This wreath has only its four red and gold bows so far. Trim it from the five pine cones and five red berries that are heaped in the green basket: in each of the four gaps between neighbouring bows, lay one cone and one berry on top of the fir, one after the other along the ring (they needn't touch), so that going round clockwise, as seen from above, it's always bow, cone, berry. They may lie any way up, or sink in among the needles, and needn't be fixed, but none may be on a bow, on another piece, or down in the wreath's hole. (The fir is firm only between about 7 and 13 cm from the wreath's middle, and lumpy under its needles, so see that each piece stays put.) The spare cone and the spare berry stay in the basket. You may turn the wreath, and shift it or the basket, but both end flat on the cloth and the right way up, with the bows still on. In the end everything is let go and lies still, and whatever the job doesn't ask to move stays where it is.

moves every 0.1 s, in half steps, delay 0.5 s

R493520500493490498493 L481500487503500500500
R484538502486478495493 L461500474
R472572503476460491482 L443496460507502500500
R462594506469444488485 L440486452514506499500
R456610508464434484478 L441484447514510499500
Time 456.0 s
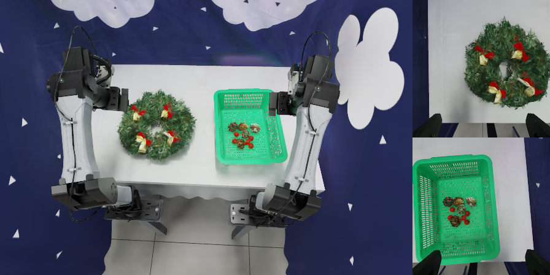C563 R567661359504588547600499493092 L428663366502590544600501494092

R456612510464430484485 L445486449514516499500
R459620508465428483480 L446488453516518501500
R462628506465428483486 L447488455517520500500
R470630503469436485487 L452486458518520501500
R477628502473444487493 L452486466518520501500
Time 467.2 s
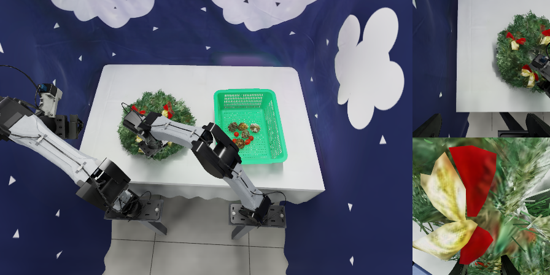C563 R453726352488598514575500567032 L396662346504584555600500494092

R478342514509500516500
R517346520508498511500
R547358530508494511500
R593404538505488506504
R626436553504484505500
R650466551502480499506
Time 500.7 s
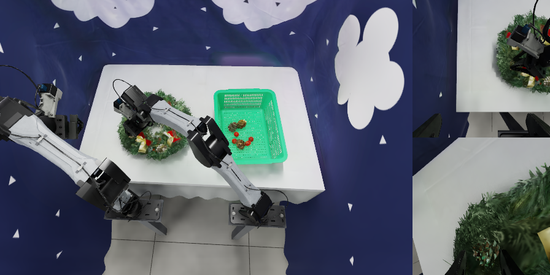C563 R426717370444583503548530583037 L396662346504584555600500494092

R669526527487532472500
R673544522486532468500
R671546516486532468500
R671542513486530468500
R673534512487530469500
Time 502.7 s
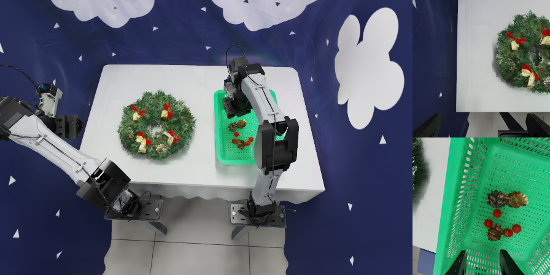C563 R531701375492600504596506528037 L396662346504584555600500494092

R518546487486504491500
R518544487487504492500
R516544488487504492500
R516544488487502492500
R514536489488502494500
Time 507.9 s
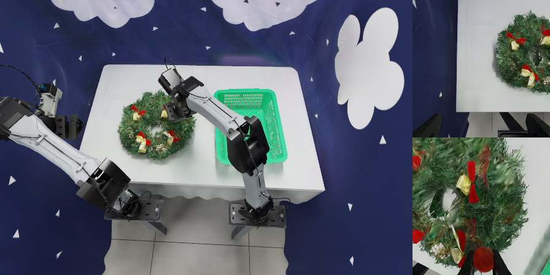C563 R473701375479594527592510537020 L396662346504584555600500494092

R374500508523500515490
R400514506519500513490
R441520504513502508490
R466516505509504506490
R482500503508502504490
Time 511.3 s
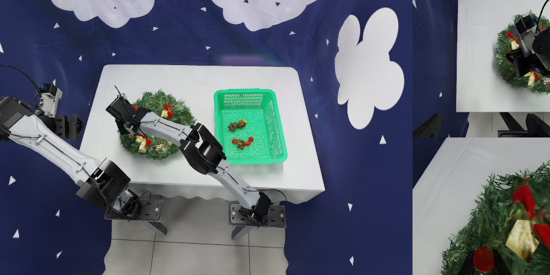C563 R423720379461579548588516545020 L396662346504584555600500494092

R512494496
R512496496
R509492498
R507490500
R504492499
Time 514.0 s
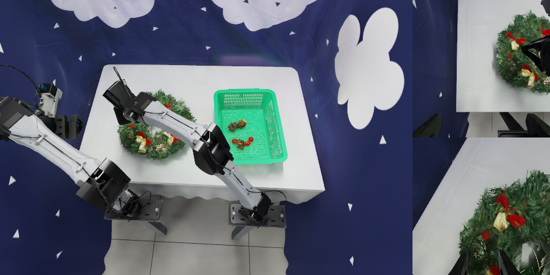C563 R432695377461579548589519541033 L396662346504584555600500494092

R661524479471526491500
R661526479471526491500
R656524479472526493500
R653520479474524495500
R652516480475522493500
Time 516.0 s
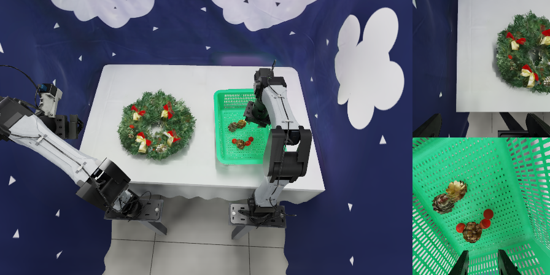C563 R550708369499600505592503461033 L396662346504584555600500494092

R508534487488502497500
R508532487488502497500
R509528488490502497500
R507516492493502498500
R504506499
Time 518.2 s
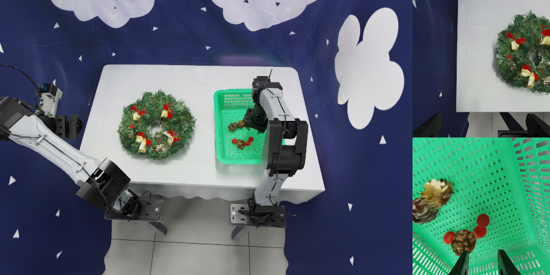C563 R551717368501600499591499459033 L396662346504584555600500494092

R501538482493498500500
R500528483
R500520483
R500514483
R498514484
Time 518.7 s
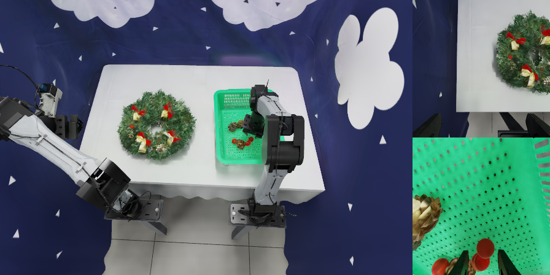C563 R551729369501600500591499459033 L396662346504584555600500494092

R498514484
R499510488
R500504493
hold
hold
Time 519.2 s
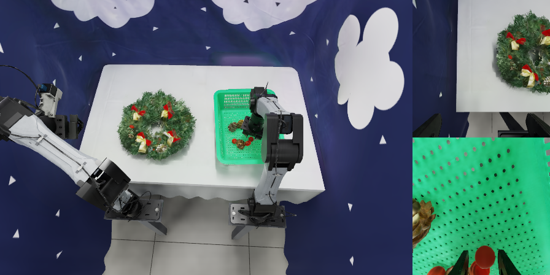C563 R551732368501600499591499459033 L396662346504584555600500494092

hold
hold
hold
R498500501502500499467
R498500501502500499467
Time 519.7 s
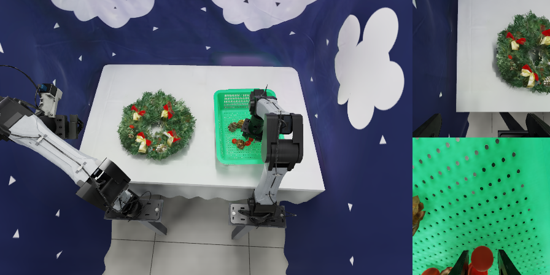C563 R551734366501600497591498459033 L396662346504584555600500494092

R500498500500500500480
R500498500500500500480
R500498500500500500480
R499458516507500500490
R501420532514500499490
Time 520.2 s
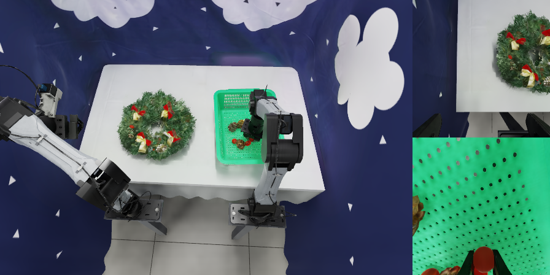C563 R551734366501600497591498459021 L396662346504584555600500494092

R499374536518498501490
R501340542524496502490
R491330534524492502490
R482334533524490502490
R444362539525480507490
R409384545530470510490
R371424551529460513490
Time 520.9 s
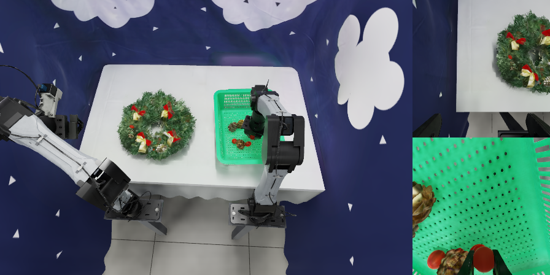C563 R551724366501600496592497460021 L396662346504584555600500494092

R354454551529458516490
R346476551526456518490
R344490555523456518490
R344498555522456516490
R343500553522456516490
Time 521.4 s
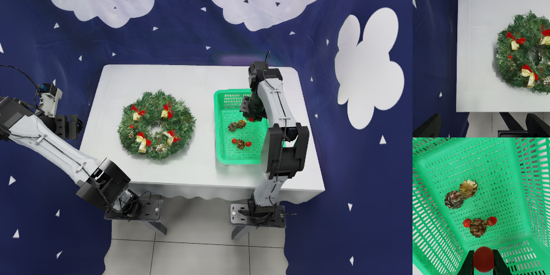C563 R543700372500600507596502470021 L396662346504584555600500494092

R343492553523456515490
R343486556525454517490
R340482559526454518490
R341482557527452517490
R339484554527452517490
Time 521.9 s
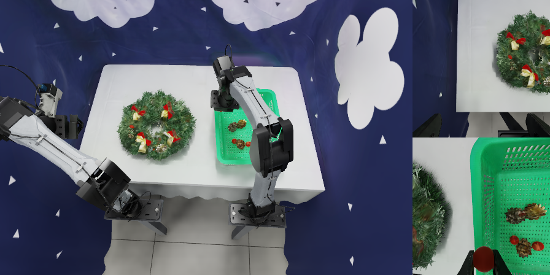C563 R514699383488597522599512502021 L396662346504584555600500494092

R338484553526450515490
R344488551526452515490
R348492547526452515490
R375508535521460515490
R397520526517466513490
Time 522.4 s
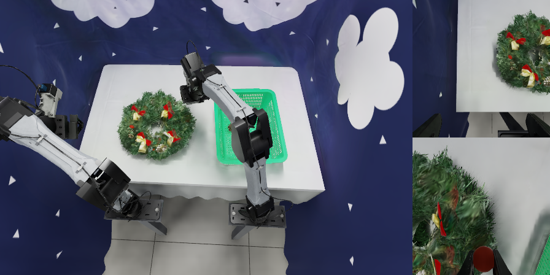C563 R481700396470590533592517535021 L396662346504584555600500494092

R435524513509476508490
R459522505506484508490
R473504500505490506490
R481498494502492506490
R486500488498494504490
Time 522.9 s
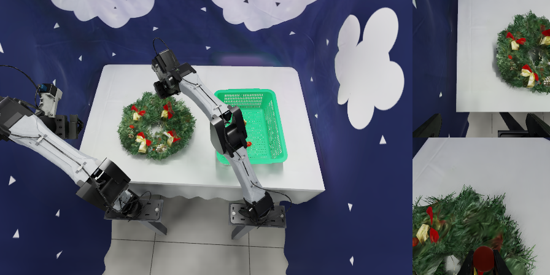C563 R457703406456582536579516558021 L396662346504584555600500494092

R486500488498494504490
R484496489498494504490
R484492489499494506490
R486492491501494504490
R490494493
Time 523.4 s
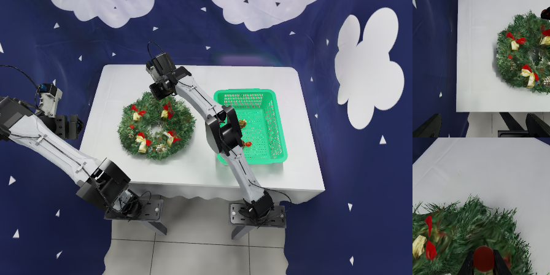C563 R452708409453580537576515564021 L396662346504584555600500494092

R496496495
R499494498
R501494502
R501494502
R501494502
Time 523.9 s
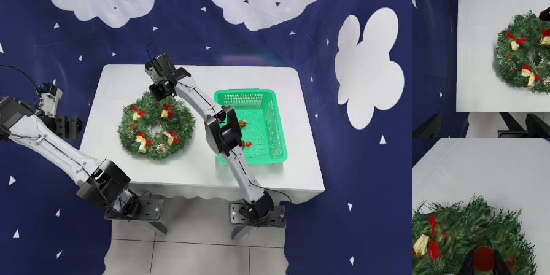C563 R450708408451580535574517565021 L396662346504584555600500494092

R501494502
R501494502
R501494502
R501494502
R501494502
R501494502
R501512502
R501530502
R504554499
R508560497
R508548497
R506534498
R504520499
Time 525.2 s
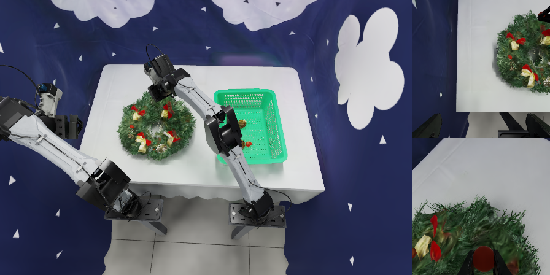C563 R450709408450579535573517566021 L396662346504584555600500494092

R503514500
R504506499
R504500499
R504498502
R504496502
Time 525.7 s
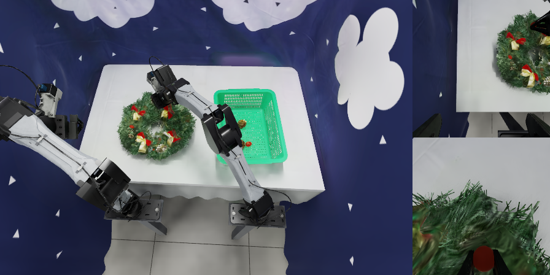C563 R450721408450580535573517566021 L396662346504584555600500494092

R504494502
R504494502
R504494502
R503494500
R501494502
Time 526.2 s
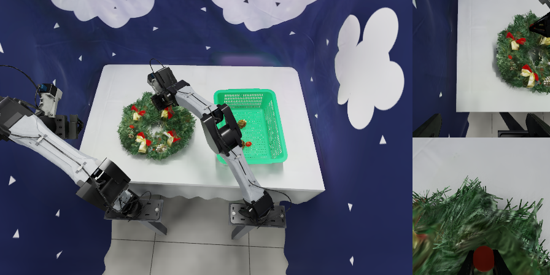C563 R450723407450580534573517566021 L396662346504584555600500494092

R500494500
R501496502
R500496500
hold
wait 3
R501502502500500500514
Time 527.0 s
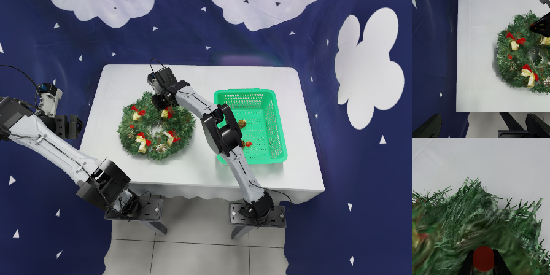C563 R450723407450579535573517566021 L396662346504584555600500494092

R500502500500500500514
R500500500500500500512
hold
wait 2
R495450506504500502500
R489398513509500506500
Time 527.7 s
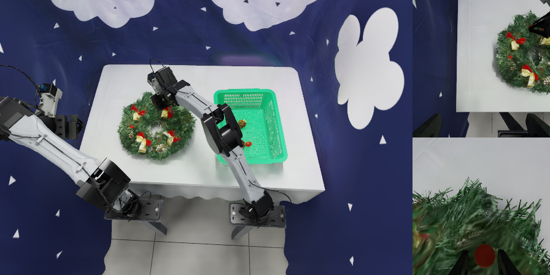C563 R450723407450579535573517566033 L396662346504584555600500494092

R495350516512500509500
R502326516516498511500
R551360502515490507500
R595396494514480502500
R641452486509474496506
R658498478506470491506
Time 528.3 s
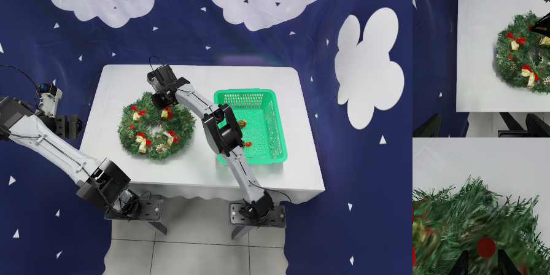C563 R451714407451580534573517566033 L396662346504584555600500494092

R653528469502464489505
R644532463500460490500
R642526460501458492500
R642518457502456493500
R641512458505456496506
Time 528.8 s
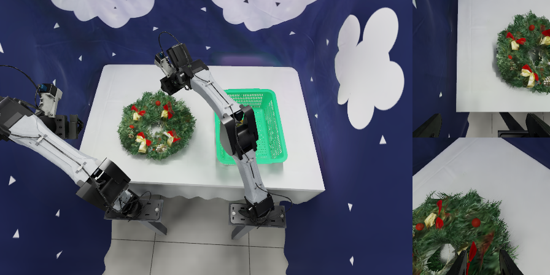C563 R468693406448577536569513572037 L396662346504584555600500494092

R640512461508454497506
R640508464509454498505
R639504467512454499500
R637500471514454499500
R638494478517452500500
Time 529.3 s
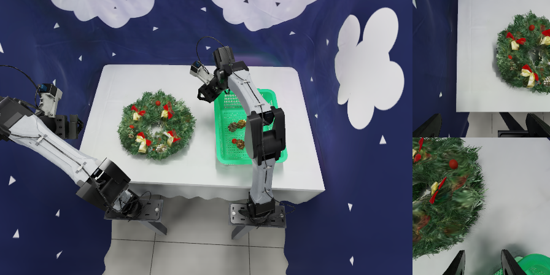C563 R503698399449582524556511582042 L396662346504584555600500494092

R639498487520452500506
R641516496520450500506
R596572496514450499500
R551612502513452498500
R497622500506460498500
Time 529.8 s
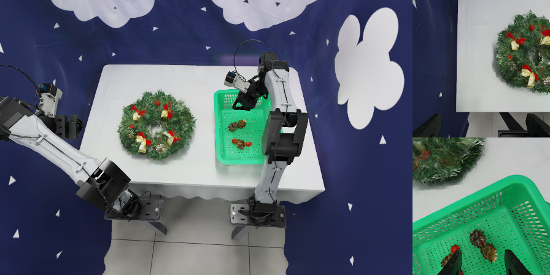C563 R536698389448584512539511592048 L396662346504584555600500494092

R467622492497470500500
R458598491491482502500
R463578490487488502500
R480554493488494504500
R490544493488498504500
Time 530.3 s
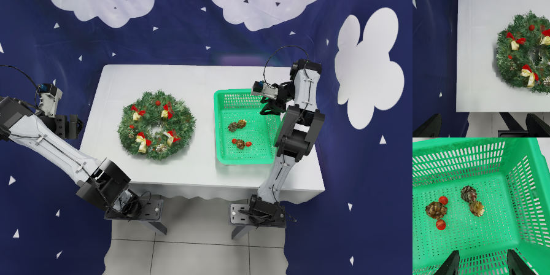C563 R559706388447584510513497599053 L396662346504584555600500494092

R492540493488498504500
R494538495488498504500
R494536495488498504500
R494536495488500504500
R495528496490500503500
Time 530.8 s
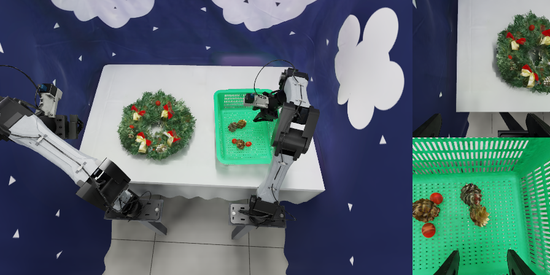C563 R554715387448585507505495600053 L396662346504584555600500494092

R495516496
R497506500
hold
hold
hold
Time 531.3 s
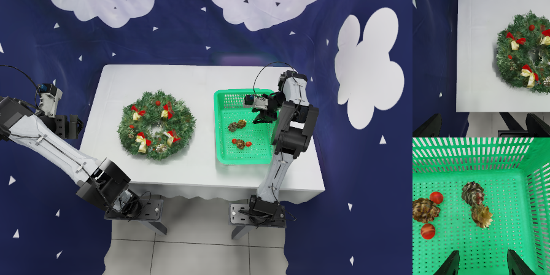C563 R554718387447585504504499600053 L396662346504584555600500494092

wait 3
R485516503
R471534504
R458554496
R453564490494502502500
R462556488494504502500
R469546488492504503500
R478530491492504503500
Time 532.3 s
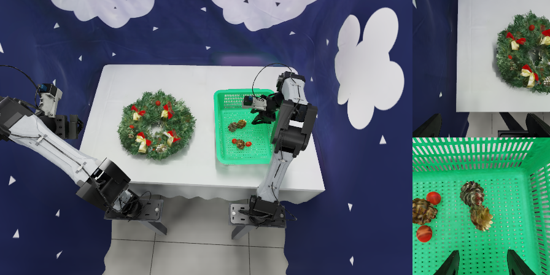C563 R552721388447585503504498600053 L396662346504584555600500494092

R482524493494504502500
R490514493
R492508493
R498504494
R498504494
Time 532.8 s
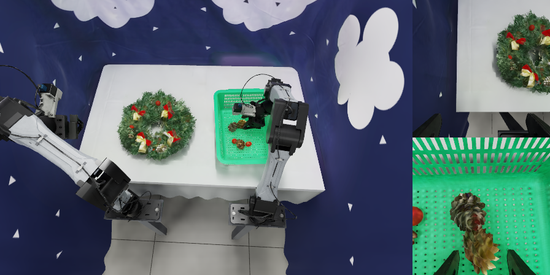C563 R545732388447585503502498600053 L396662346504584555600500494092

R498504494
R498504494
R499502496
hold
hold
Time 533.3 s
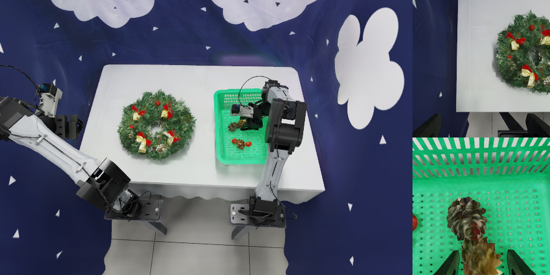C563 R543734388447585502503499600053 L396662346504584555600500494092

hold
R497500500501500502460
R500500500501500502460
R500498500500500500468
R500498500500500500476
R501498502500500500475
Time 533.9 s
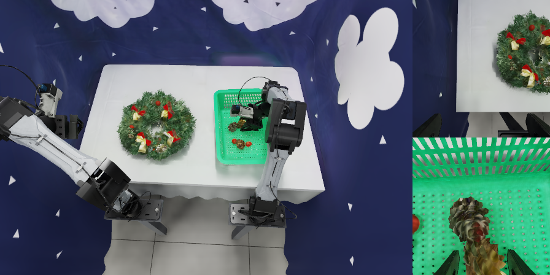C563 R543734387447585502504500600053 L396662346504584555600500494092

R501498502500500500475
R516462515507500500490
R534424529513500498490
R555386531516500498490
R577362530520500497490
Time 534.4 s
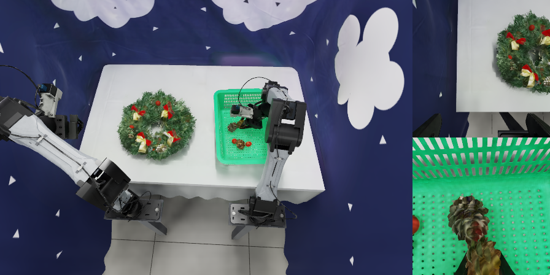C563 R543734387447585502504500600025 L396662346504584555600500494092

R584352520520498497490
R582344517524496495490
R530350520523496498490
R483364520520498500490
R415406523515502507490
R367438526512506509490
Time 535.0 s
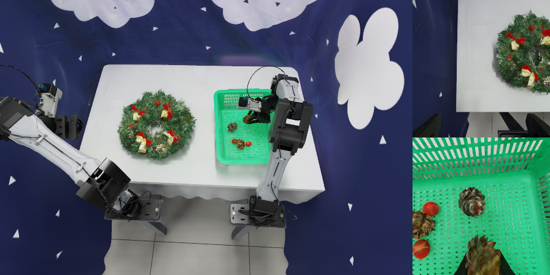C563 R550722387445584499507505600025 L396662346504584555600500494092

R337460521506510511490
R332472507496514515490
R339478504493520515490
R344478503491522514490
R344472503489522513490
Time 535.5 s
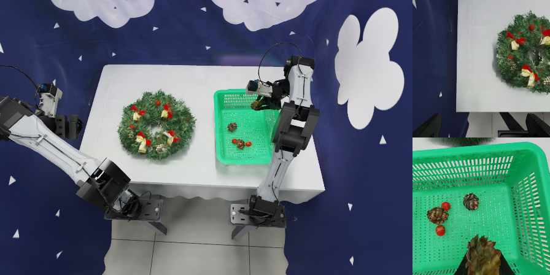C563 R550701391444583505507499600025 L396662346504584555600500494092

R344468508492522513490
R347470511492522513490
R349476514491522512490
R351484523493522510490
R351490533494522509490
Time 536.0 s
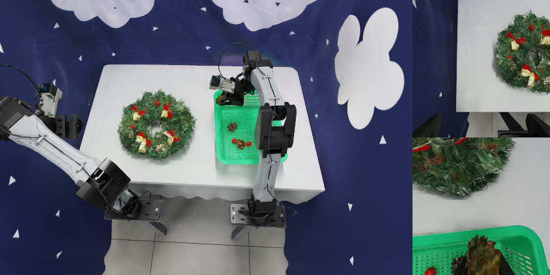C563 R515702396439579508510497599025 L396662346504584555600500494092

R352490535495524506490
R351486538498524507490
R357486538500524507490
R360490539500522507490
R387506536502520506490
